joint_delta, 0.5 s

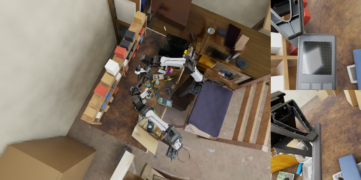R joints 11 131 112 -35 -64 -17, 492 -59 186, 8 93 -35, 81 -27 -53, 53. L joints -21 119 90 -6 32 88, 497 17 172, 46 -75 -48, -55 19 -82, 44. Camera 386 287 1325, 10 -22 -97, -91 -41 0

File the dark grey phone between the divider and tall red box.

R512504496519508519499 L502490498510497498456
